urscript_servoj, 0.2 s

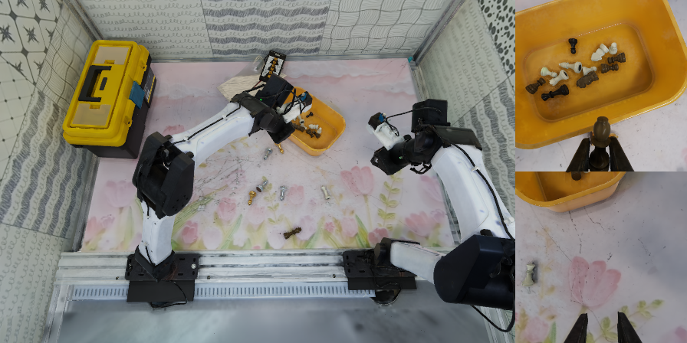R joints -8 74 56 -57 -12 -36, 268 -304 131, 27 17 -95, 50 -86 -1, 25. L joints -41 121 99 -37 8 19, 385 -57 104, 27 -44 -85, -87 -49 -2, 16. Camera -36 24 838, 36 1 -93, -1 -100 -2
servoj([-0.1395, 1.2858, 0.9846, -0.9894, -0.2106, -0.6310]) # right
rq_move(180) # right
servoj([-0.7171, 2.1110, 1.7236, -0.6524, 0.1331, 0.3274]) # left
rq_move(208) # left

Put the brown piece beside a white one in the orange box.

rq_move(182) # right
servoj([-0.7385, 2.2248, 1.9117, -0.6311, 0.0628, 0.1951]) # left
rq_move(255) # left
